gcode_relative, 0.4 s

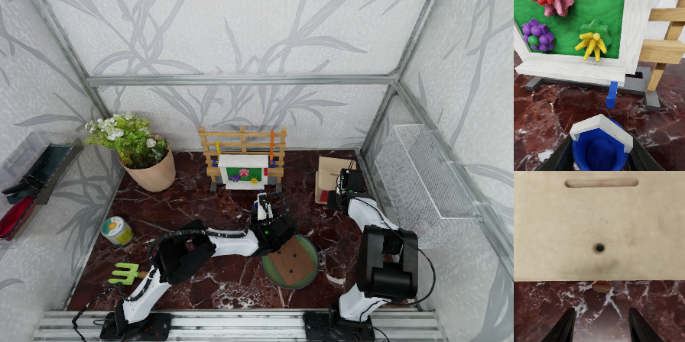R 398 -364 92, 54 -9 -84, -17 -99 0, 47. L 382 -72 80, 94 20 -28, 20 -98 -2, 45. Camera -111 -71 898, 63 1 -78, 0 -100 -1

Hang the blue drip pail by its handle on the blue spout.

T1 G91 G1 X0.0 Y0.0 Z0.0 A0.0 B0.0 C0.0 S46.6
T2 G91 G1 X8.3 Y-2.0 Z-0.8 A-0.1 B0.5 C-0.8 S0.0
